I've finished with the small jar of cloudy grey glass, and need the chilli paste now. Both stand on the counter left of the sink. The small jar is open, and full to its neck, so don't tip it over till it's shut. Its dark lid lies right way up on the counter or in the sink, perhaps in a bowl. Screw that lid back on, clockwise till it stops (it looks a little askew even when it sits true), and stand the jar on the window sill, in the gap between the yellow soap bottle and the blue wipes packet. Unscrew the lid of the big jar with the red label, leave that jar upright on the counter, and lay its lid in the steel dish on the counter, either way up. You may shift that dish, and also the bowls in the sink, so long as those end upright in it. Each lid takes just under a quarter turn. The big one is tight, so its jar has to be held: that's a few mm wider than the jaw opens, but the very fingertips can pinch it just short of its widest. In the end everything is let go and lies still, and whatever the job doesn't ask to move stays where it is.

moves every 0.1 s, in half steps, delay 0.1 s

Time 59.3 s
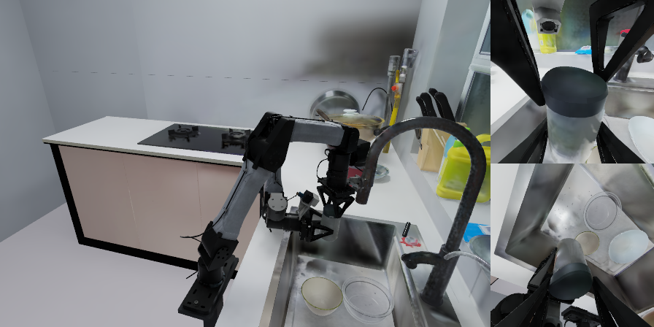C524 R569621442500600500533500406058 L570634443599505489489500401062

R496524500
R497524499
R497524499
R497524499500522504500 L501500502502498499490
R497524499500542504500 L501498502504498498490
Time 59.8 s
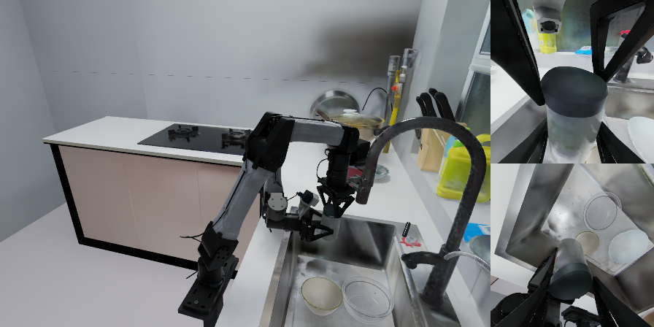C524 R569621442500600500532500405058 L570634443599505489489499401062

R497524499500558504500
R495524498500568504500
R496524500500572504500
R496524500500574506500
R497514499500564506500
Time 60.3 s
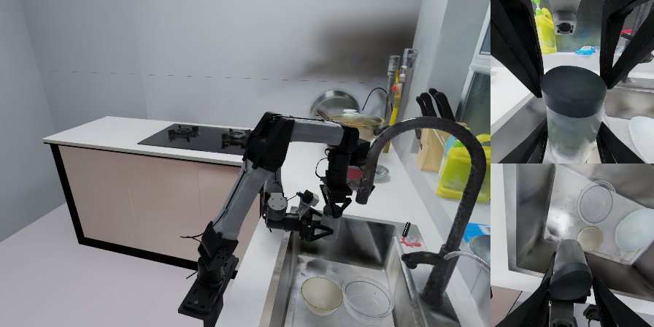C524 R569621442501600500496500400058 L570634443599504489489501401062

R499506498500552504500 L500500500503498497490
R499500498498540505500
R501498497498534505500
R503498497498528505500 L500506500506502498490
R502502495498524505500 L499512498507504497490
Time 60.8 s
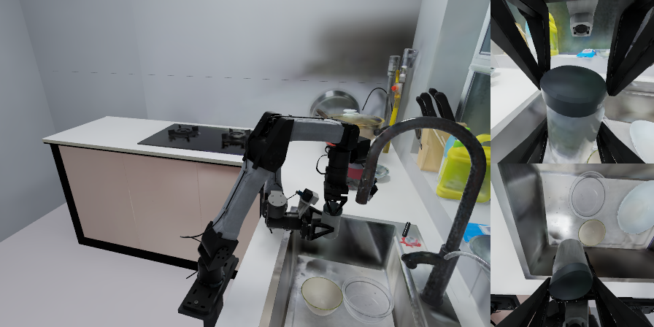C524 R568619442500600500474500404058 L570632443600502491491500400062

R505504496500562504500 L499516498506504498490
R505504496499602503500 L500514500507504497490
R505502496501636502500 L500510500507504497490
R507500495500654500500 L499508498506504500490
R509500494500646500500 L499508498508504499490
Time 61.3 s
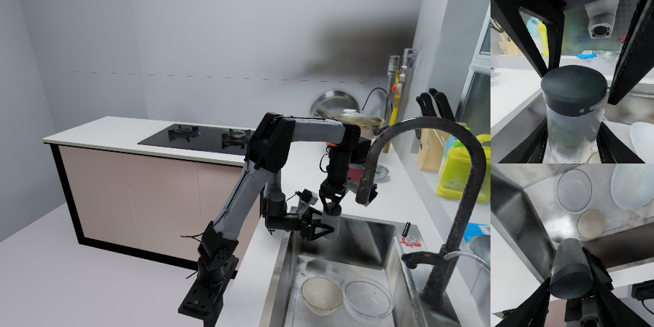C524 R568619443499600500430499428059 L570632443600500491491498400062

R507500495498634501500 L499510498511502500490
R506494493498596501500 L499510498511502500490
R509490496499572498500 L506512504517498500490
R512490497498546496500 L505510502515500500490
R511488500500538496500 L504510505513498499490
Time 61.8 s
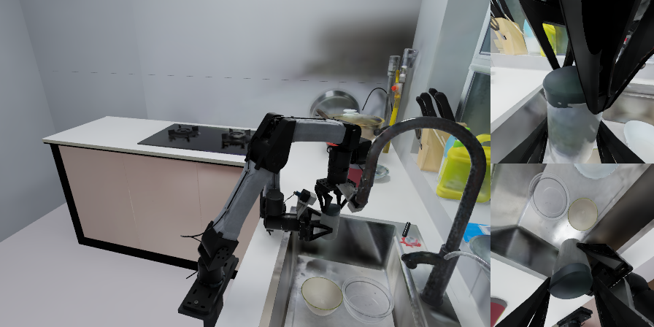C524 R568619442497600498406497465059 L569632442599500488488497401062

R512488502502532495500 L505508507511498500490
R512486502503530497500 L503506507508496499490
R512486502503530497500 L503506507508496499490
R510486503505530496500 L502506506506498500490
R508488503505528496500 L500506506
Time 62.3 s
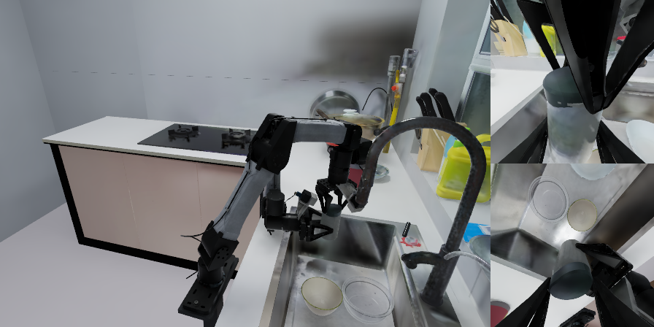C524 R568619441497600497406497467059 L570632442599500488488499401062

R508488503505528496500 L500506504
R506488504503526497500 L500506504
R506488504503522497500 L500506504
R506488504503520497500 L500506504
R503488503503516497500 L500506506
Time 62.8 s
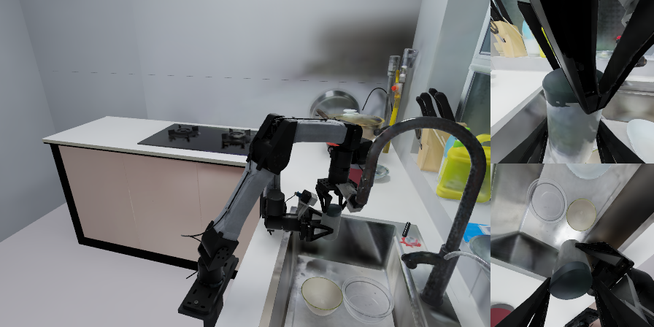C524 R569619441497600497404496474059 L570632442599500488488500401062

R503488503503512497500 L500506506
R503488503503506497500 L500506506
R503490503 L500506506
R503490503 L500506506
R503490503 L500506506
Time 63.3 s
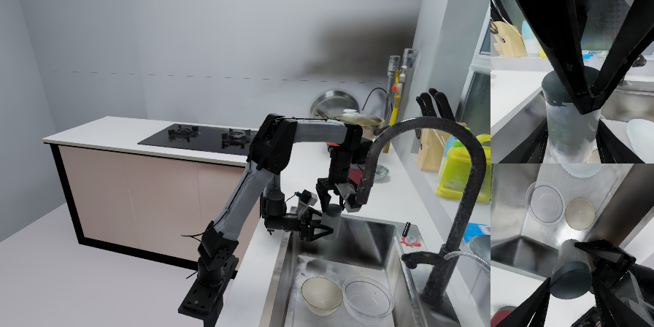C524 R569619441497600497402497479059 L570632441599500488488500401062

R501490502 L500506506
R501492502 L500508506
R501494502 L500510506
R501494502 L500510506
R501494502 L500510506
R501494502 L500510506
R501494502 L500510506
R501494502 L500510506
R501494502 L500510506
R501494502 L500510506
R500496500 L500510506
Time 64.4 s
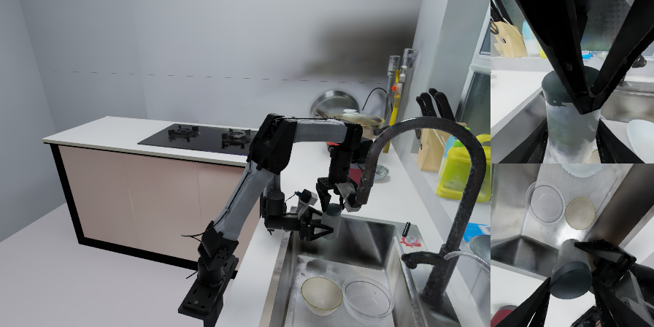C524 R569619442497600498402497479059 L570632442599500488488500401061

R500496500 L500510504
R500496500 L500510504
R500496500 L500510504
R506478498501500497514 L500510504
R510460498501500497508 L500510504
R502452473494486496500 L499508498
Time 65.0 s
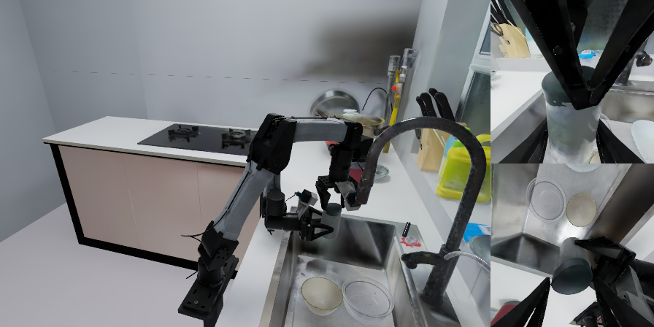C524 R573611445505600506401506484069 L570635444600501493493509401061

R470488437479470506500 L498490484484508502490
R442540405464454517500 L496480480477508501490
R437568387457440515500 L496478480477508501490
R452578407458444515500 L496476480478508500490
R462574418460440508500 L498480484483506500490
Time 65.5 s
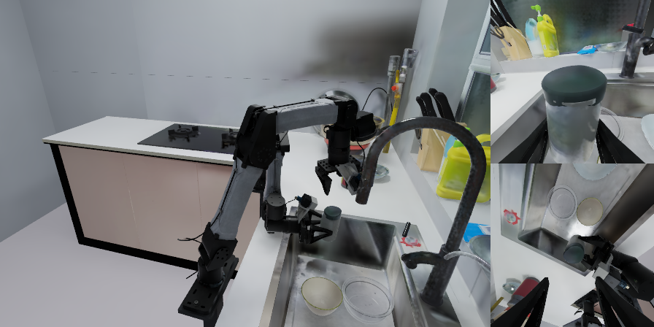C524 R567600436514599509405516474067 L570636444600501491491507401061

R469572413458438504500 L497484488489504500490
R464576407454438504528 L526478496494504500490
R472574404451442503528 L553470502496506500490
R477572401447450502515 L577462510498508501490
R480572402446454500500 L590454513498510501490
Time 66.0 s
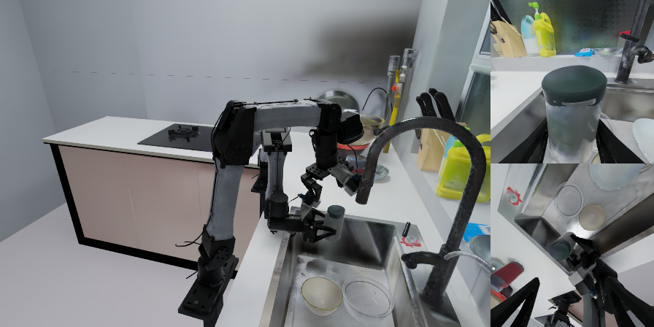C524 R560600434520597513418524448094 L576633444599501488488503401061

R482572404446456500500 L586452510500512500490
R486570406445458498500 L580456504500514500490
R494570416449466501500 L551472499504514500490
R495570424449466501500 L551474499506514500490
R494570431451462501500 L558472500506516500490
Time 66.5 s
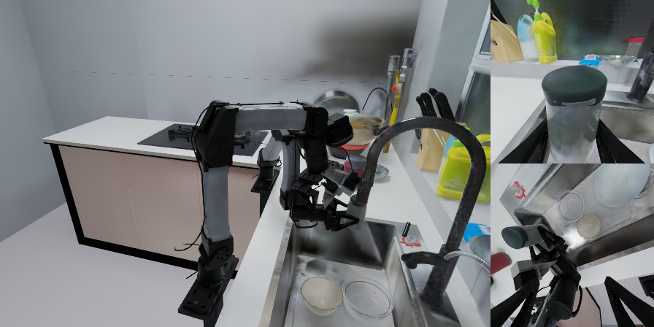C524 R556600428526596510429526434094 L591627446599501486486500401061

R490570433452458498500 L573464505504516500490
R491568441456464503500 L559468508504512500490
R487568451457460505500 L558466504503512501490
R482572460457456507500 L556468501504514500490
R472578462456452509500 L567464501504516500490
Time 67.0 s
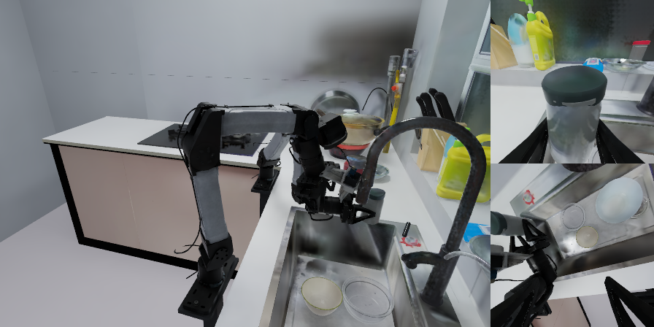C524 R555600423536593506440527425094 L605622448598502481481501402061

R475574465459458510500 L557466503502512499490
R476572469459458510500 L561458501499512498490
R475576469458454508500 L562450494497514497490
R470578469458452508500 L574442491497516497490
R473576472459458510500 L559444496496512495490
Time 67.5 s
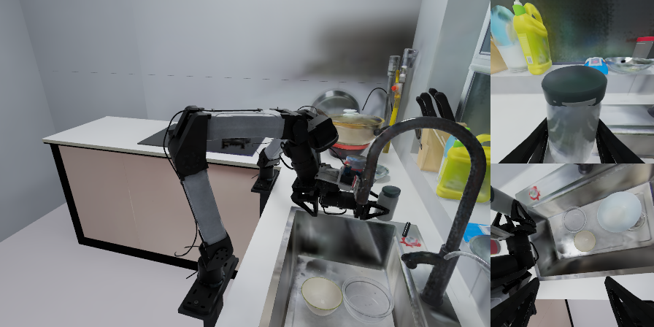C524 R551600421541591506454527416094 L617620450597504475475503403061

R477572475458456508500 L562444499496512495490
R478574477458454508500 L563446496497514497490
R471578475456450509500 L575442493497514497490
R475574476459458510500 L559444497496510495490
R476574477458456508500 L561446495495510493490
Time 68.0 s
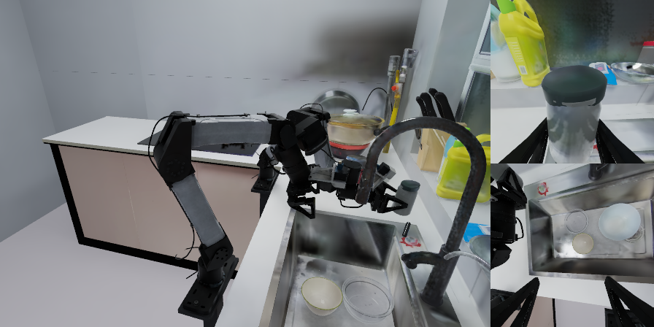C524 R548600420547588508469525408094 L632616452595505470470502405061

R476576477458454508500 L562450488496512495490
R471580477457452507500 L578446484496514495490
R476576479461458510500 L563458490496510495490
R477576481461458510500 L566482488499508498490
R478576483461456510500 L567506479504508500490
